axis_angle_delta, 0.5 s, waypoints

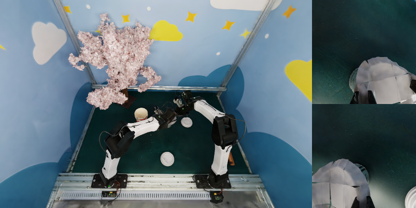R 423 -109 105, 19 45 -87, 36 -86 -36, 8. L 378 -19 105, 65 -10 -76, 35 -84 41, 9. Camera -120 60 895, 63 -2 -78, 0 -100 3

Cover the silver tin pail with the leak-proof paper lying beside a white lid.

right position: -0.3 0.0 -0.9; rotation: 0.43 0.88 0.20 1.0; gripper: 0.0
left position: -0.2 0.8 -0.9; rotation: 0.90 0.20 0.38 2.3; gripper: 0.0
